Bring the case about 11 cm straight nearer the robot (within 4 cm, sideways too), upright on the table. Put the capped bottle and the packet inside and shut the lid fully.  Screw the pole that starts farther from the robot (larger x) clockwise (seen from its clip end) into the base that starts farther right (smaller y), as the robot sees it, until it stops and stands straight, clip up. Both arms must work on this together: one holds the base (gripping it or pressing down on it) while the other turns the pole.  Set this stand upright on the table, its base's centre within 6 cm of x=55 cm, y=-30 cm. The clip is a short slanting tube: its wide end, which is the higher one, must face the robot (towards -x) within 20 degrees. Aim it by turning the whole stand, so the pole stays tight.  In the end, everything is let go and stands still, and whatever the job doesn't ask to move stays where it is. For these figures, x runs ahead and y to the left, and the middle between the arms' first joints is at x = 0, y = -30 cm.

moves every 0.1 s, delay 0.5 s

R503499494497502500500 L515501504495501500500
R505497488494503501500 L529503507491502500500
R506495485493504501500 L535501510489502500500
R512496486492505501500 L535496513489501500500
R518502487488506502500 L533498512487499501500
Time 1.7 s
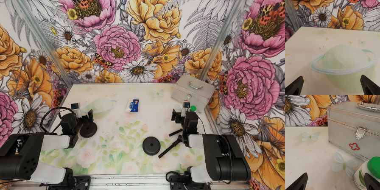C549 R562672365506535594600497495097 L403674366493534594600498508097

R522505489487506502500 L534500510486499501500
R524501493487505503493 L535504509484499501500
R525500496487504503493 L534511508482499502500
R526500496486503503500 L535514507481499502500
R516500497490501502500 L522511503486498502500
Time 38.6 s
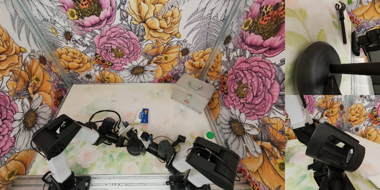C549 R484663316417506555555497583024 L484691315590540481523420444000

R510513508496530497500 L496511501499497505500
R510512507496530498500 L496512501499497505500
R510512505496530498500 L496512501499497505500
R510511504497530498500 L496512501499497505500
R508510503498529499500 L496511501499497505500
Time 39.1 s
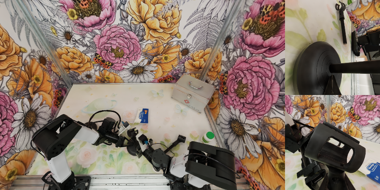C549 R485663317437507577577499563024 L484691315590540481523420444000

R507510502498529499500 L495512501499497505500
R506510501498525499500 L495512501499497505500
R505510501499522499500 L496512501499497505500
R504510500499517499500 L496512500499497505500
R503510499499514499500 L496512500499497505500
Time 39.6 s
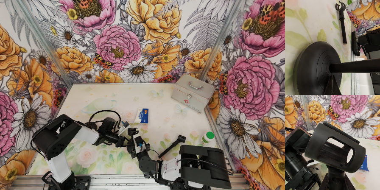C549 R486663318467509594594499534024 L484691315590540481523420444000

R502510499499510500500 L496512501499497505500
R502510499499508500500 L496512501499497505500
R501510499499507500500 L496512501499497505500
R500510499499506499500 L496511501499497505500
R500510499499505499500 L495512501499497505500
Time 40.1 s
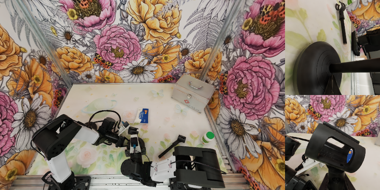C549 R486663319493509599600498508024 L484691315590540481523420444000

R501510499499504500500 L496512501499497505500
R501511499499503501500 L496512501499497505500
R501511499498503501500 L496512500499497505500
R501511499498502501500 L496512501499497505500
R501511500 L496512501499497505500
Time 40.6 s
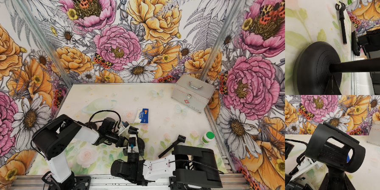C549 R487663319502509600600498498024 L484691315590540481523420444000

R501511500 L495512501499497505500
R499510500 L496512501499497505500
R498510500 L496512500499497505500
R498510500497500499500 L496512500499497505500
R498509500497500499500 L495512501499497505500
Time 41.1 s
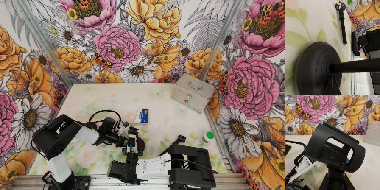C549 R487663319506508599600499494024 L484691315590540481523420444000

R498509500496499499500 L495512501499497505500
R499509500496499499500 L496512501499497505500
R499509500496499500500 L496512500499497505500
R499509500496499499500 L496512500499497505500
R499509500496499499500 L496512501499497505500
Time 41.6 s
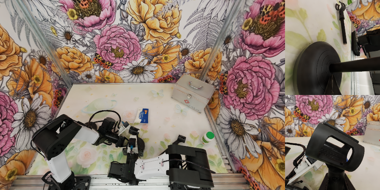C549 R487663319508506599600499492024 L484691315590540481523420444000

R499509500496499500500 L495512501499497505500
R499509500496499500500 L495512501499497505500
R499509499496499500500 L496512501499497505500
R499509499496499500500 L496512500499497505500
R499509499496499500500 L496512500499497505500
R498509500496499499500 L496512501499497505500
R498509500496499499500 L496512501499497505500
R498509500496499499500 L496512501499497505500
R498504500498499499500 L497509500499498504500
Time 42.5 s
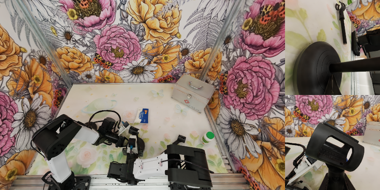C549 R487663319508506599600500492024 L484691315590540481523420444000

R499500501500500499500 L498506500499498503500
R500500501500500498529 L499504500500499502500
R500501500500500499529 L500502500500500501500
R501496500502500498518 L499502501
R502488501505501499500 L499502501
R502484501507502500500 L499502500
R502482501507502500500 L500502500
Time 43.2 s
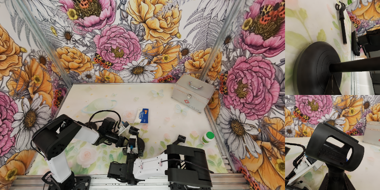C549 R487665319507509599600500493035 L484691315590539481523420444000

R502481501508502500500 L500502500
R502481501507502501500 L499502500
R501482501507502501500 L499502500
R501486500505501502500 L499502500
R500490500504501501500
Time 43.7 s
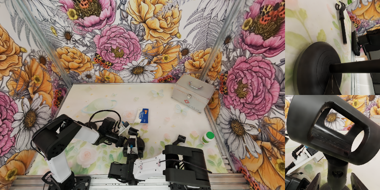C549 R487669318506514599600498494053 L484691315590540481523421444000

R500494500
hold
hold
hold
hold
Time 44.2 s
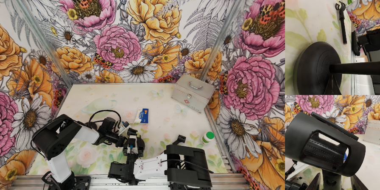C549 R487665319507508599600498493053 L484691315590540481523421444000

R498501500 L500502500500500501507
R498501500
R498502500499499501500
R499502500499498500500
R500503500499497500500
R501504500499496499500
R499504500498496499500
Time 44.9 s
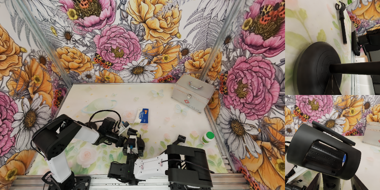C549 R487664319508506600600499492053 L484691315590540481523421444000

R495503500498495500500
R494502500498494501500
R495503500498493501500
R494502500498491501500
R492500499498489502500
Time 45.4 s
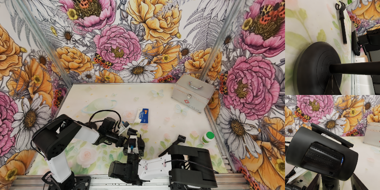C549 R488664319506506600600498494053 L484691315590540481523421444000

R490499499499485503500
R488498498499482503500
R487496498499476503500
R486495498500472503500
R487493498500469504500
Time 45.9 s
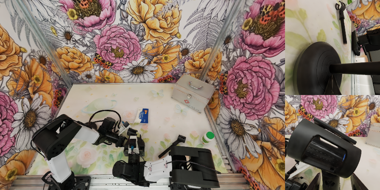C549 R488665318500507600600496500053 L484691315590540481523421444000

R485491496501467504500
R483490493501466505500
R483491491501465504500
R484492490501465504500
R485493489501465503500
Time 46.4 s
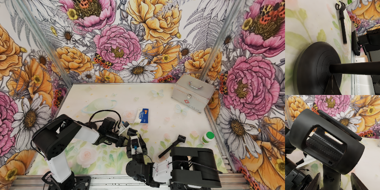C549 R487666318478509597597495523053 L484691315590540481523421443000

R485494487501466503500
R485495484501466503500
R486495482501466503500
R487495481501467503500
R488494481501467503500
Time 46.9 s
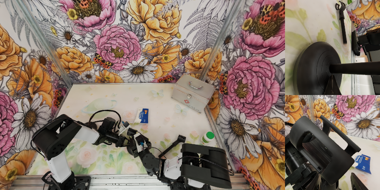C549 R486665319448510585585497553053 L484691315590540481523421443000

R489494479501467503500
R490495478501467503500
R491496477501467502500
R492497476502466502500
R492497477502466502500
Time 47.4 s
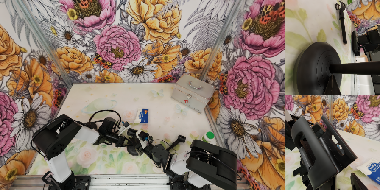C549 R485665320426511566566499575053 L484691315590540481523421443000

R491497477502465502500
R491495478502464503500
R493495478502464503500
R495497478502463502500
R497499477501463502500
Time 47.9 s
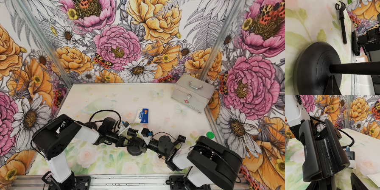C549 R485665319410511542542502591053 L484691315590540481523421443000

R499501478500463501500
R501505478499464500500
R502505479499465499500
R503507481498470499500
R504508483497474499500
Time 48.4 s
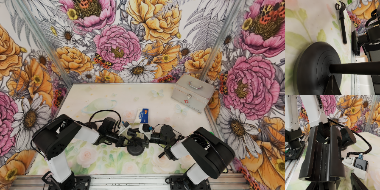C549 R483662318401507510510501599053 L484691315590540481523421443000

R505511484496479498500
R505511487496483498500
R505509488496487499500
R505508489496490500500
R505507489496493500500
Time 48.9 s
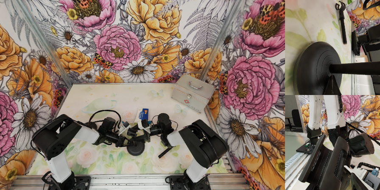C549 R482660317403506478478498598053 L484691315590540481523421443000

R504505491496494500500
R504505492497494501500
R504504493497495501500
R503503494498496501495
R502501496499497501495
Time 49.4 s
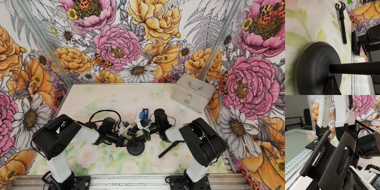C549 R482662316406508468468499595053 L484691315590540481523421443000

R501500497500498501494
R501500499500499500494
R500501500500500500494
R500500500499500500494
R500500501499501500494
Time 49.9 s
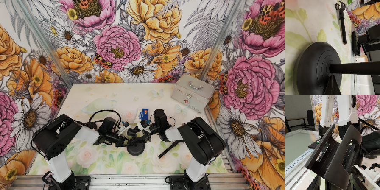C549 R482663314407507464464501593048 L484691315590540481523421443000

R500500500499501499494
R500501500499501499494
R500501500499501499494
R500500500500501500494
R500500500500500500494
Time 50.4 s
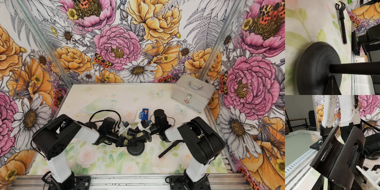C549 R483662314407506463463501593038 L484691315590540481523421443000

R500500500500501500494
R500501500500500500494
R500501500500500500494
R500501500500500499495
R500501500500500499495
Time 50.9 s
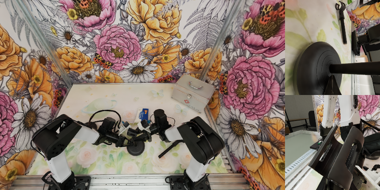C549 R483663314407506463463502593027 L484691315590540481523421443000

R502501501500500499507
R504501503
R505501503
R507501504
R505501504
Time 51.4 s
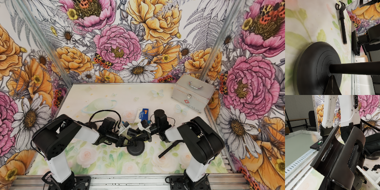C549 R483663313407506463463501593025 L484691315590540481523421443000

R503501503
R502500502
R501500502
R501500503
R501500503
